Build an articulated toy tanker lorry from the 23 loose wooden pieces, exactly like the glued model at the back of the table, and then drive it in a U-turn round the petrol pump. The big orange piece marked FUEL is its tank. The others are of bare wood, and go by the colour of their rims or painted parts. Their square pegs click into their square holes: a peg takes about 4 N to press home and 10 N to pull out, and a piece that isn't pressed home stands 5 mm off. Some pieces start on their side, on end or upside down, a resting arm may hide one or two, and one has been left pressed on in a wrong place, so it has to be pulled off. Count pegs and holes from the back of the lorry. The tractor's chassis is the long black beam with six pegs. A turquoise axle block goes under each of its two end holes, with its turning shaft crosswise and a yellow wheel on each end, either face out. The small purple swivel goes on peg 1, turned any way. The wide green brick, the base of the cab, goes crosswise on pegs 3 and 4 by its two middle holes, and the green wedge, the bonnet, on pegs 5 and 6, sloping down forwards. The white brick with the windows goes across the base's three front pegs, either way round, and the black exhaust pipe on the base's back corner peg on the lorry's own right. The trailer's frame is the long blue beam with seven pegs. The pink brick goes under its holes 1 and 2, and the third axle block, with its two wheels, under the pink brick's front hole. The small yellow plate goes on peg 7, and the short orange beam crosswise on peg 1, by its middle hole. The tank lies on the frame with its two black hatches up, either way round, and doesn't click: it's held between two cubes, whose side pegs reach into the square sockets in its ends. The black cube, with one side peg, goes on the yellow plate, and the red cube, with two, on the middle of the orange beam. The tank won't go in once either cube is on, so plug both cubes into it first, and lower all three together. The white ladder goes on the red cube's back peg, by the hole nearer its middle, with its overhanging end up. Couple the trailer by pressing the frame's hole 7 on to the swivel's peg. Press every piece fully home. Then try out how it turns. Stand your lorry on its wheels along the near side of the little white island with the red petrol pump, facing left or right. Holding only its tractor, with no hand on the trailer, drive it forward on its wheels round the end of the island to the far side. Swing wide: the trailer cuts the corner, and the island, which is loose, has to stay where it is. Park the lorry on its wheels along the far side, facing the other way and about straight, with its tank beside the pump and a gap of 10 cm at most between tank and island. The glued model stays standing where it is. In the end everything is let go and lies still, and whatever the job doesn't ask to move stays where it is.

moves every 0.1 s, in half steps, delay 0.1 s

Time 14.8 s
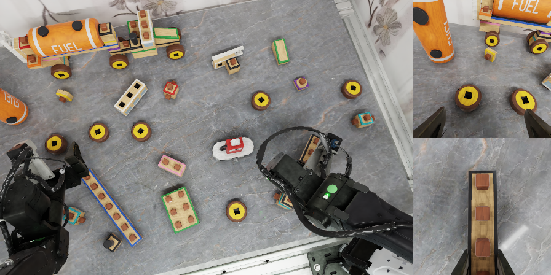C574 R561680281523587543588501452031 L411673293478543587595488530093

R500506502497498495490
R497500503
R497498503
R497496503
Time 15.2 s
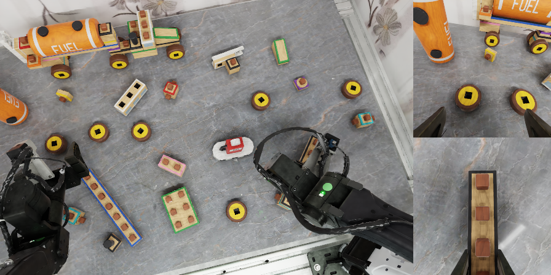C574 R561682281524588542588499452031 L411673293478543587595488530093

R497496503
R497496503
R497496503
R497496503
R497496503
R497498503
R497498503
R497498503
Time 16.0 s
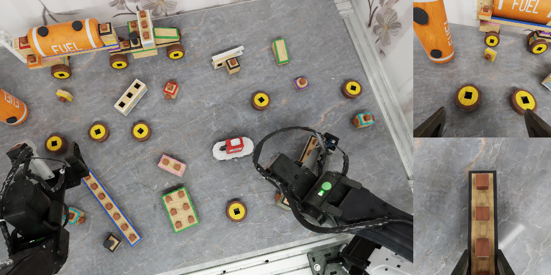C574 R561681281525588541588498452031 L411673293478543587595488530093

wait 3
R502508498498500500490
R508518493497500497490
R510526490495500495490
R513532486493500494490
R516534485493502494490
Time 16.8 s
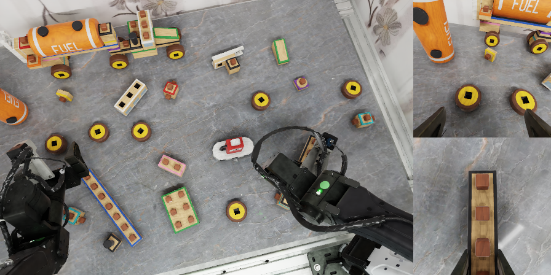C574 R561682281525588541588497453031 L411673293478543587595488530093

R518536483493502494490
R518534481493502494490
R518534481493502494490
R514524483495502497490
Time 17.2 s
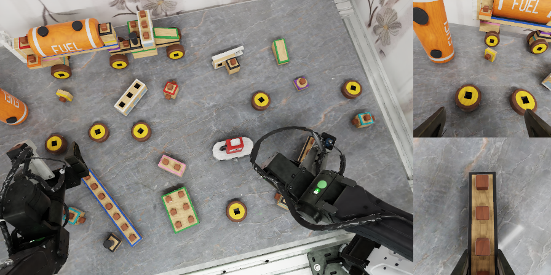C574 R561683281526587541588496453031 L411673293478543587595488530093

R511514486494500499490
R509508488496500499490
R506502491
R506504491
R504504491
R504502493
R504502493
R504504493
R504502493
R504502493
R504504493
R504502493
R504502493
R504504493
R503502495
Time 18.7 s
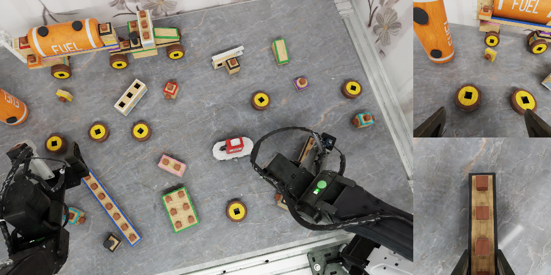C574 R561683281526588541588496453031 L411673293478543587595488530093

R503502497
hold
hold
hold
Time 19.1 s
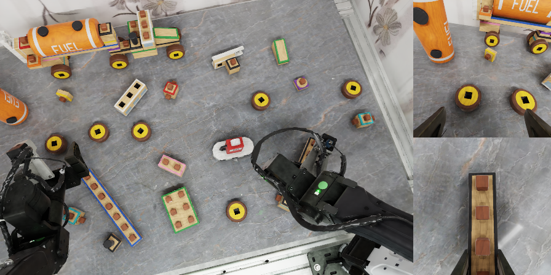C574 R561683281526588540588496453031 L411673293478543587595488530093

hold
R500496500
R500490500
R500484500
R497480503
R494480507
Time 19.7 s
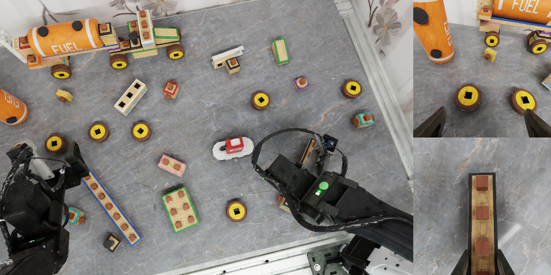C574 R562683280527588539588494453031 L411673293478543587595488530093

R490484508
R487484512
R487486512505500505490
R487486514505500505490
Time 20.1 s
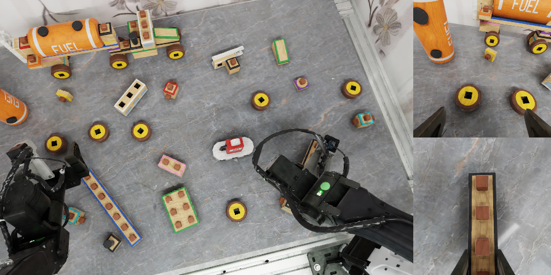C574 R563683279528588538588493453031 L411673293478543587595488530093

R487486514505500505490
R487488512
R492492509
R497496503
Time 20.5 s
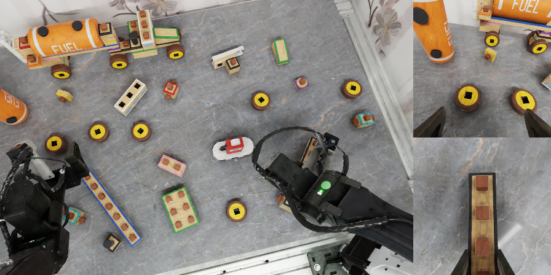C574 R562681280526588540588495453031 L411673293478543587595488530093

hold
hold
R500484500498500500490
R502468500
R523460507489494502490
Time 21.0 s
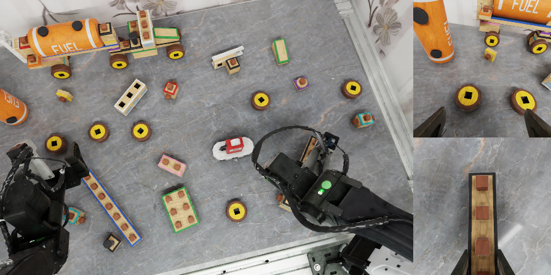C574 R561680281525588540588496453031 L411673293478543587595488530093

R549462511479488502490
R577478514471478504490
R581492511466466505490
R553504503472464504490
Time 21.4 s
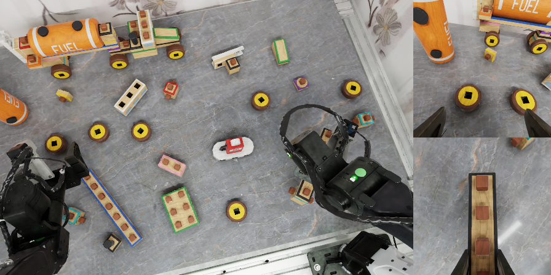C574 R569673285522591535588497452031 L411673293478543587595488530093

R544506505478452509490
R543506511482444517490
R536504512488456516490
R535502518499450516490
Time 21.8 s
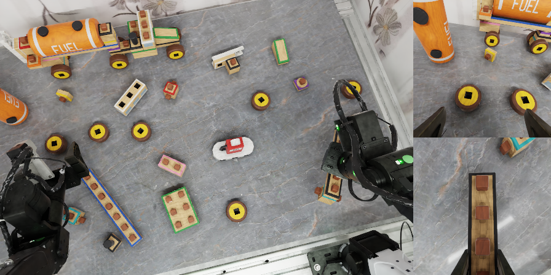C574 R582673286514596526593496463031 L411673293478543587595488530093

R530498523508440518490
R549494531519442516490
R554492534526440512490
R544494534531436507490
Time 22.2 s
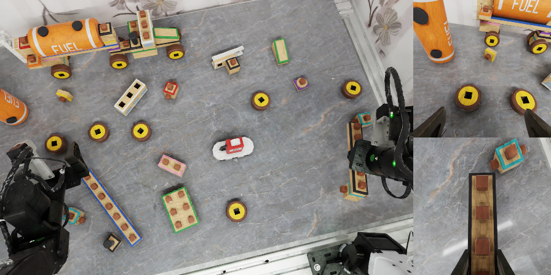C574 R592672288503596529598504479031 L411673293478543587595488530093

R540494535534438503490
R518496529528452502490
R516498528527458498490
R515502528525462497490
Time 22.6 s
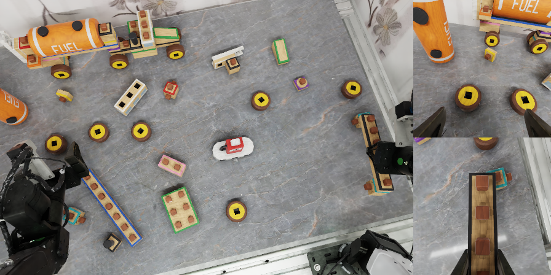C574 R601670291495591540600506499031 L411673293478543587595488530093

R515504524523470499490
R516514522519476498490
R506522522517478497490
R502526519516480499490
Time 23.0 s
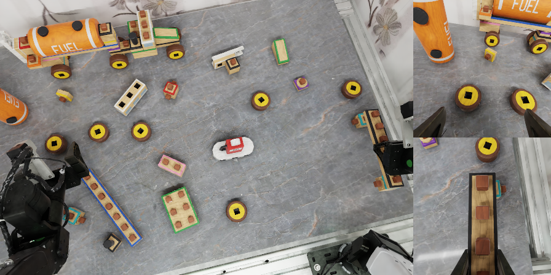C574 R605670293493588547599502510031 L411673293478543587595488530093

R503522517514484501490
R501518516514488501490
R497520516512490503490
R493524513509492504490
